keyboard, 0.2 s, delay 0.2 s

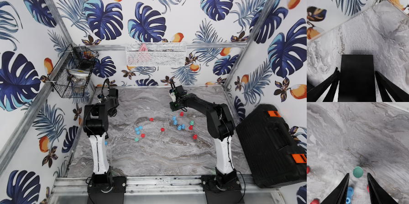R 137 818 620, -19 87 45, 92 0 39, 41. L -362 853 634, -51 78 36, 57 -1 82, 83. Camera 881, -1 77 63, 100 2 0

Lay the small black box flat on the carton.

R> d14 f5 s7 k1 e1 x1
